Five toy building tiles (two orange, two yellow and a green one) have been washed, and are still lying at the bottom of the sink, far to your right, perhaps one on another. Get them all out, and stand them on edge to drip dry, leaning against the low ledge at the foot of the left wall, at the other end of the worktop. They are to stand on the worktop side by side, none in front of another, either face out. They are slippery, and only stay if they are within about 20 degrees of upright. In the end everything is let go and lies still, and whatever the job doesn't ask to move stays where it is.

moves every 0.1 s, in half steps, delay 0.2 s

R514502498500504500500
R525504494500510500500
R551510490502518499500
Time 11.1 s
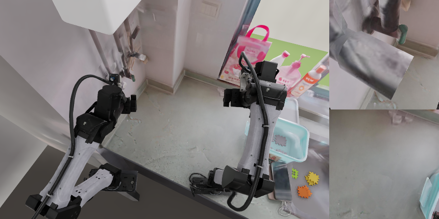C560 R571658349503587549600501494092 L457658356504554584600500495092

R569514487504524499500
R595516477506534498500
R610516470508540498500
R623518458507548496500
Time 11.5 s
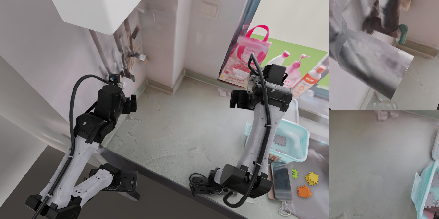C560 R583662347510588547598500479092 L457658356504554584600500495092

R629522449507550496500
R632528438507554496495
R632530432507558496495
R626536421505560496500
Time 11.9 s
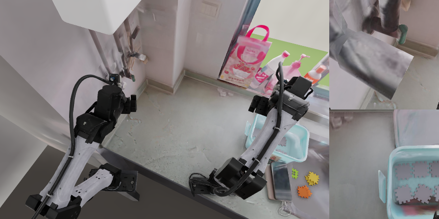C560 R606667339527586544587499450090 L457658356504554584600500495092

R626538413506562498500
R620546402504564499500
R616548395504566501500
R604550384504566499500
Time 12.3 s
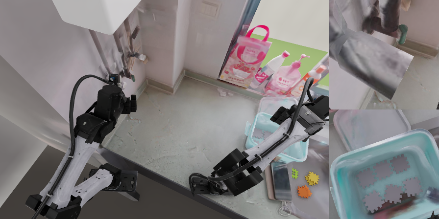C560 R628673325543583536566498425088 L457658356504554584600500495092

R598548377504566499500
R587550370504566499500
R584550367504566499500
R573548371504562499500
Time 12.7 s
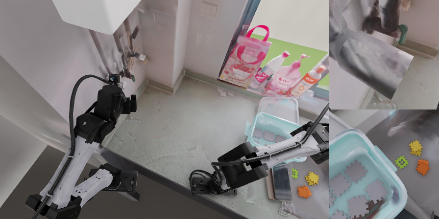C560 R646680305555581520536498407088 L457658356504554584600500495092

R566546375504558499500
R553538394502550499500
R544534407502544499500
R533524431502534499500
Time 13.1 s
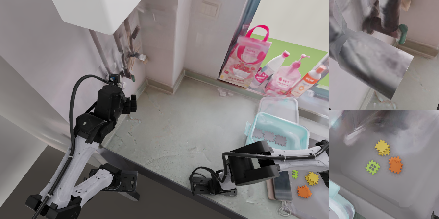C560 R658688285560580503507499400088 L457658356504554584600500495092

R525516446504528499500
R517506467504518499500
R513498481503514497500
R511494488501510496500
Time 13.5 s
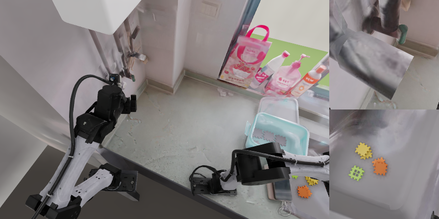C560 R661692276559581496494499400088 L457658356504554584600500495092

R510492491501508496500
R508492491501506496500
R508494493501506497500
R508494493501506497500
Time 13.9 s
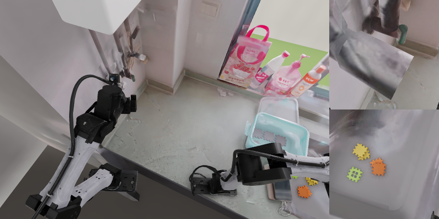C560 R662692276559581495492499400088 L457658356504554584600500495092

R508494493501506497500
R508494493501506497500
R508494493501506497500
R508492493501506497500
R508490493
R507488496
R507488496
R508486498
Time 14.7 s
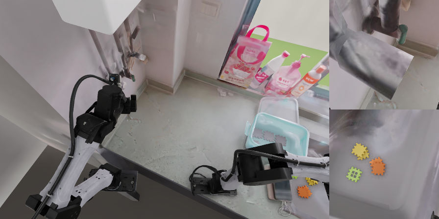C560 R662693275558581494491500400088 L457658356504554584600500495092

R508486498
R508486498
R508486498
R508486498
R508488498
R504492499
R502496499
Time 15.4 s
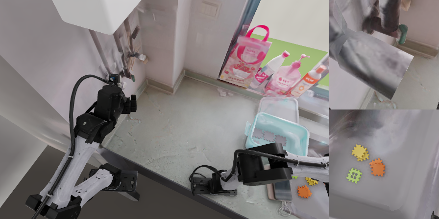C560 R663692275559580494490500400088 L457658356504554584600500495092

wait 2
R507510502501500504500
R513522502501500510500
R525548507502502520500
R531570511503504530500
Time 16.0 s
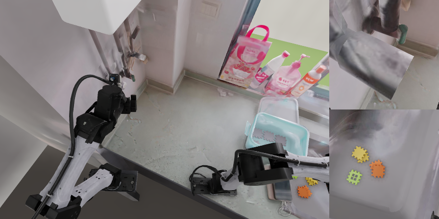C560 R664693275558581494490500401088 L457658356504555584600500495092

R545596517507504542500
R553610521507506548500
R566626530508506554500
R570636537511506555500
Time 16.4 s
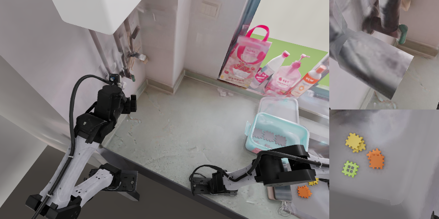C560 R671707275537593494486500401088 L457658356504555584600500495092

R565648534510506545500
R551656530509504535500
R529650525508502520500
R515646522507500508500
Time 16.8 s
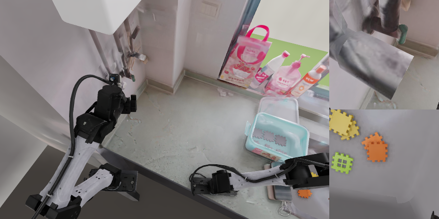C560 R682733277508600496482497402088 L457658356504555584600500495092

R505622522506498505500
R488612521505498509500
R477600520505496511500
R472586519506496513500
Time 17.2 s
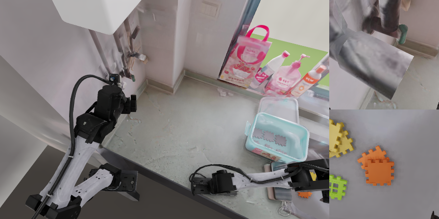C560 R688752277509600496481498402088 L457658356504555584600500495092

R471558520504496513500
R474538518505496509500
R481524519504496507500
R479520519504496507500
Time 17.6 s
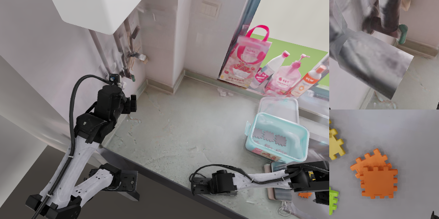C560 R687760277507600497481498402088 L457658356504555584600500495092

R477518520505496509500
R476518518505496509500
R476518518505496509500
R476518518505496509500
R476518518505496509500
R476518518505496509500
R478518517502496508500
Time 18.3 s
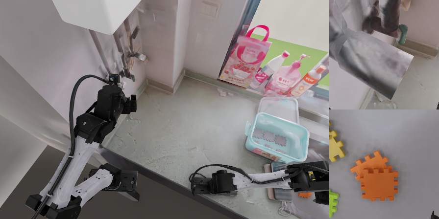C560 R687760277507600497481499402088 L457658356504555584600500495092

R485512513502498506500
R492506509
R495504504
R496504501
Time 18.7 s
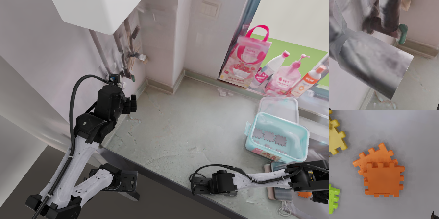C560 R685762279505600498482499402088 L457658356504555584600500495092

R494504502
R496504501
R494504502
R496504501
R494504502
R496504501
R496504501
R496504501
R496504501
R496504501
R494510502
R492516502
R492518500
R494518502501500502500
R498518501
R498520501
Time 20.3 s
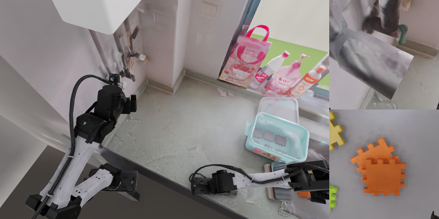C560 R683764279503600499482499402088 L457658356504555584600500495092

R498522501
R496522501500498500500
R494520502
R494522502
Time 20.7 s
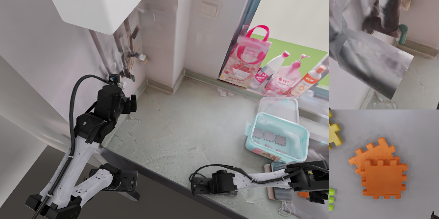C560 R683766280503600499482499402088 L457658356504555584600500495092

R494524502
R496522501
R494524502
R494524502
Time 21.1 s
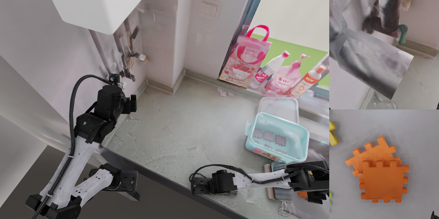C560 R682768280502600499482499402088 L457658356504555584600500495092

R495522504501498502500
R494522502
R497522503
R499518503
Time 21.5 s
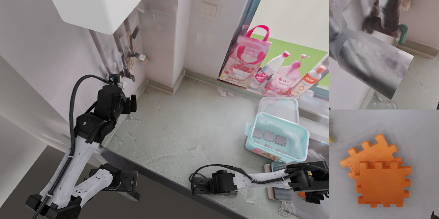C560 R681771280501600499482499402088 L457658356504555584600500495092

R501518502
R499520503
R497522503
R499524503
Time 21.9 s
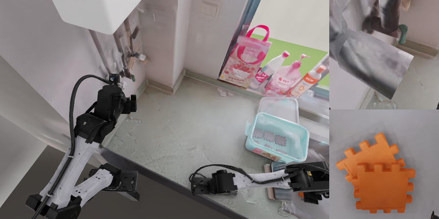C560 R681773280502600499482499402088 L457658356504555584600500495092

R501524502
R503520501
R511518501
R517514501500498494500
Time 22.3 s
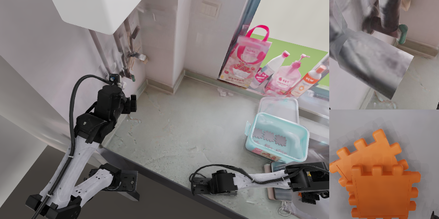C560 R679777280500600499482499402088 L457658356504555584600500495092

R521510502500498492500
R500500500500500500500
R500500500
hold
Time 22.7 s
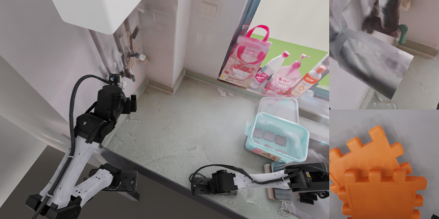C560 R679779280500600499482499402088 L457658356504555584600500495092

hold
R506500500
R506500500499500496462
R506500500499500496462
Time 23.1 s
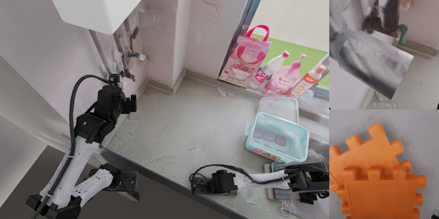C560 R679779280499600499482499402088 L457658356504555584600500495092

R504500501499500498483
hold
hold
R504500501
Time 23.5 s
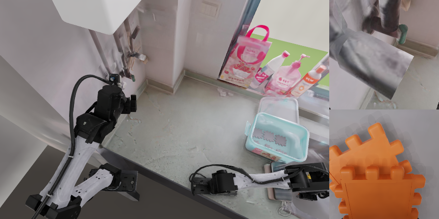C560 R679779280499600499482499402053 L457658356504555584600500495092

R504500501
hold
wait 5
R502500499500500500527
R502500499500500500527
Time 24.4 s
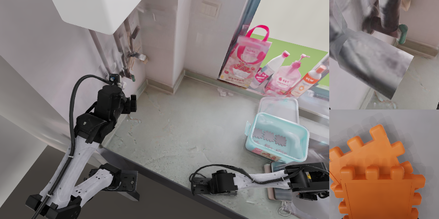C560 R679779280499600499482499402053 L457658356504555584600500495092

R499500498500500500514
hold
hold
hold
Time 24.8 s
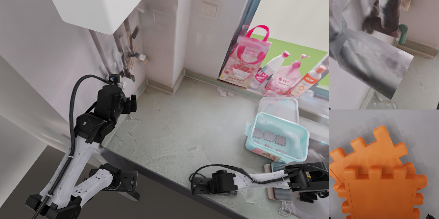C560 R679779280500600499482499402079 L457658356504555584600500495092

R503494497
R507490496
R516488497499500498500
R522488497501500496500
R522488497
R520490498500500494500
R522492497500502494500
R518494497
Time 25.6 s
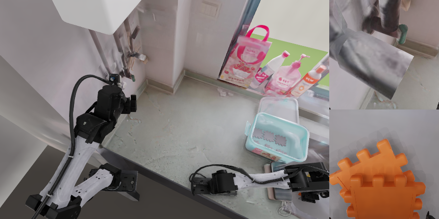C560 R681778280501600499482499402079 L457658356504555584600500495092

R518494497
R514492498
R510492497
R510492497
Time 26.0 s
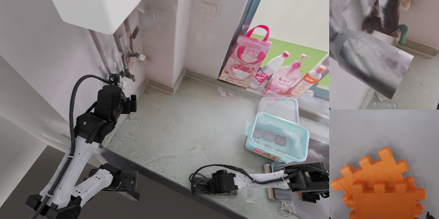C560 R682778280502600499482499402079 L457658356504555584600500495092

R510492497
R510492497
R510492497
R510492497
R510492497
R508492498
R503496497
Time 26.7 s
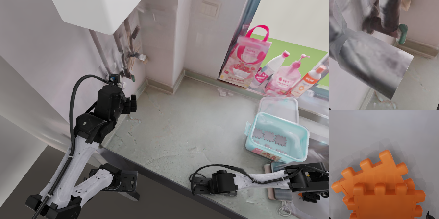C560 R683778280503600499482500402079 L457658356504555584600500495092

hold
hold
hold
hold
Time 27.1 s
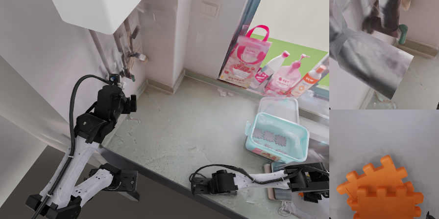C560 R684777280504600499482500402079 L457658356504555584600500495092

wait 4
R500498500500500500471
R500498500500500500471
R501498502499500498486
R501498502499500498495
hold
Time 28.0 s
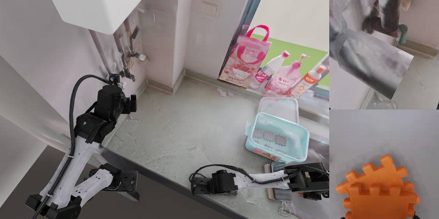C560 R684777280504600499482500402055 L457658356504555584600500495092

hold
R497500499500500500506
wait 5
R496500499
R496500499
R496486499501500502509
R496472501
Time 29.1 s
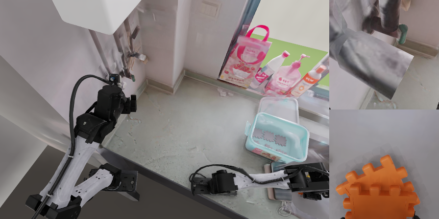C560 R684777280504600499482500402055 L457658356504555584600500495092

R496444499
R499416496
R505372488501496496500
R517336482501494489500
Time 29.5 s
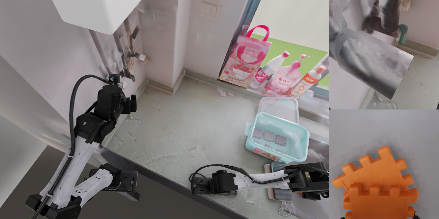C560 R680776280498600499482499402055 L457658356504555584600500495092

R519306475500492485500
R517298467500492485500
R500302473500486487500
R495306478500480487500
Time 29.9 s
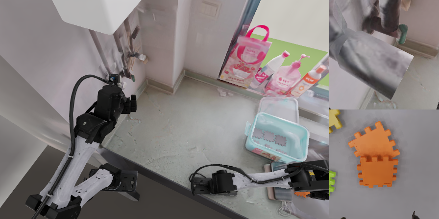C560 R678753278497600499483499401054 L457658356504555584600500495092

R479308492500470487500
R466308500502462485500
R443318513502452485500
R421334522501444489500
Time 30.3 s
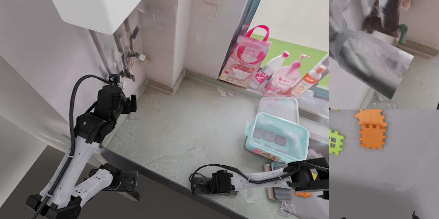C560 R672728276496600499493499400054 L457658356504555584600500495092

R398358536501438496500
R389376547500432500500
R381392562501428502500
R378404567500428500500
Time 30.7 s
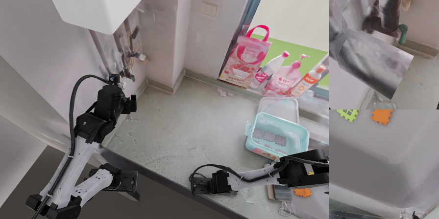C560 R657704280497600499519499402054 L457658356504555584600500495092

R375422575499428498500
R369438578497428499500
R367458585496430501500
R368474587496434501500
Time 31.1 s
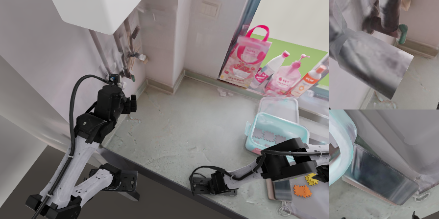C560 R636692293496600498553500415054 L457658356504555584600500495092

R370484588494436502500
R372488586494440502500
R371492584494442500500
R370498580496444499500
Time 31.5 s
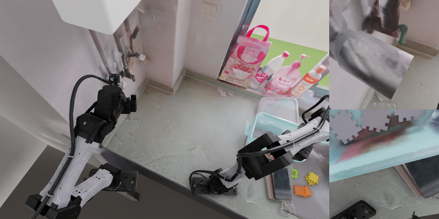C560 R613690310495600494581501441054 L457658356504555584600500495092

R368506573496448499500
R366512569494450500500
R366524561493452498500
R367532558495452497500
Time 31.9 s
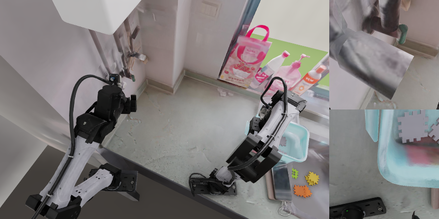C560 R590692325496599489596501474054 L457658356504555584600500495092

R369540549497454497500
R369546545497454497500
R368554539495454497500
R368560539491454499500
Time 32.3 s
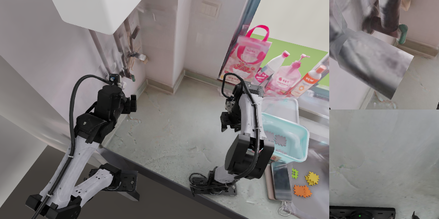C560 R566699335501599486600500507054 L457658356504555584600500495092

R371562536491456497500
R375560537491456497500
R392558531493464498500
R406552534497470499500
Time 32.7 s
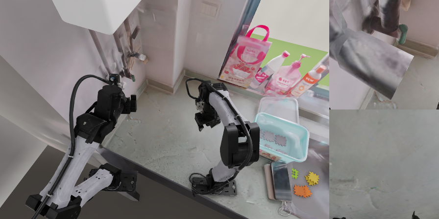C560 R543711341507598482593500536054 L457658356504555584600500495092

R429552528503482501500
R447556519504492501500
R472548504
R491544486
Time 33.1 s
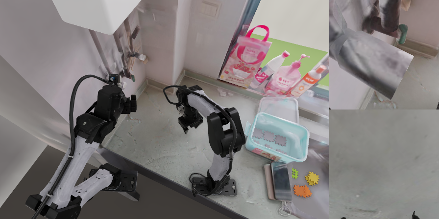C560 R530722346510598484587499549054 L457658356504555584600500495092

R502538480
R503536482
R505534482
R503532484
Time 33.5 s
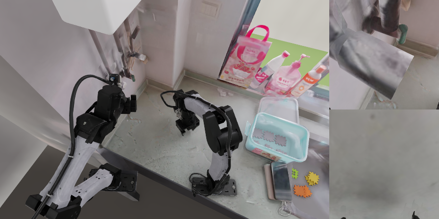C560 R530729344510598483587499549054 L457658356504555584600500495092

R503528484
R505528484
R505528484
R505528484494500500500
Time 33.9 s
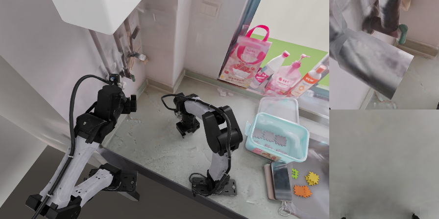C560 R530731343510598485588499548054 L457658356504555584600500495092

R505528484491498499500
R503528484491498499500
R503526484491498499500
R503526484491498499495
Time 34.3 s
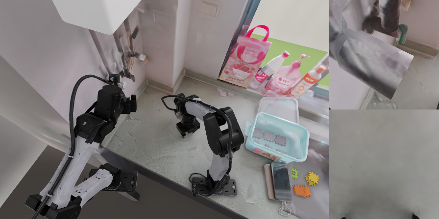C560 R530731343509599486588499548054 L457658356504555584600500495092

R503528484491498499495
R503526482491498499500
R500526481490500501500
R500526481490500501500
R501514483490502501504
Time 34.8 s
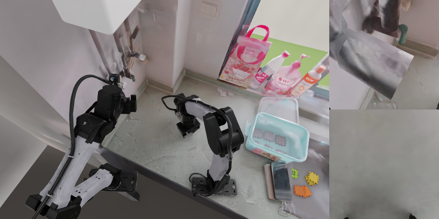C560 R531731343510599487587497548049 L457658356504555584600500495092

R500502481492504500500
R501474483494510502515
R504446486497514503513
R518410498506524505519
R528380523519532509514
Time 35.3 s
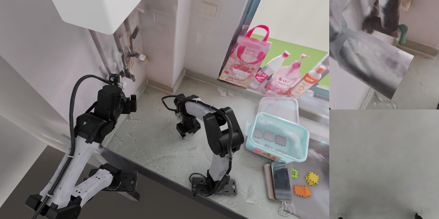C560 R532730339511597481589499546065 L457658356504555584600500495092

R559374542531544507513
R585384543533548506507
R614404538530552501500
R631418537529552499500
